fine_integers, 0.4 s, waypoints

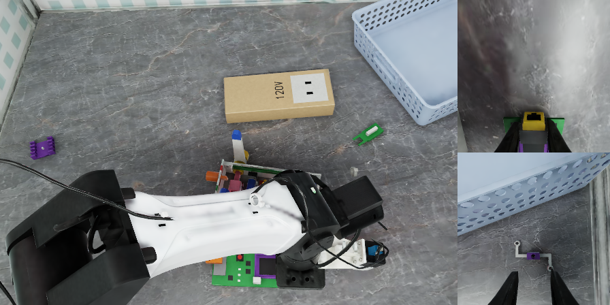R 425 -452 49, 59 6 -80, 9 -100 0, 34. L 167 -34 21, 1 -4 -100, -100 -1 -1, 29. Camera -1 5 713, 47 11 -88, 6 -99 -9
42546,-45181,4857,-29514,-1365,-9730,3422,16675,-3440,2130,22160,-21983,533,2862

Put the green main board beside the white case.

42528,-45191,4840,-29527,-1350,-9734,3440,16760,-3559,2835,22155,-21976,562,4030
